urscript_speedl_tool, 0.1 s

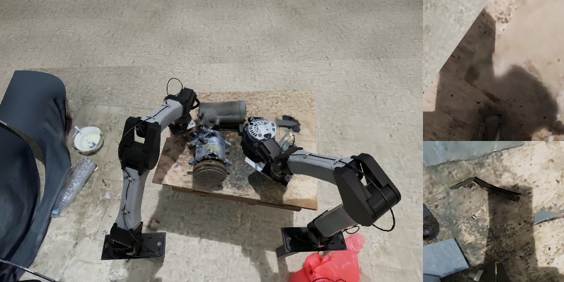R 255 887 372, 15 96 24, 82 1 -57, 3. L -132 885 576, -10 98 18, 88 0 48, 14. Camera 901, 0 86 51, 100 0 0

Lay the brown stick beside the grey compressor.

speedl(in_tool([0.046, -0.040, -0.094, 0.36, 0.16, 0.11]), a=5) # right
rq_move(252) # right
speedl(in_tool([0.044, 0.015, -0.127, -0.23, 0.21, -0.04]), a=5) # left
rq_move(234) # left
